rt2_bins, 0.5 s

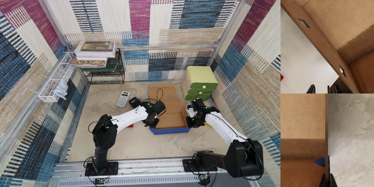R 232 -293 89, 15 3 -99, 4 -100 -2, 5. L 246 -14 103, 14 -7 -99, -57 -82 -2, 24. Camera -109 46 883, 63 0 -78, -3 -100 -3

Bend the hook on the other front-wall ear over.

0 128 128 128 128 128 128 255 128 128 150 128 128 131 189
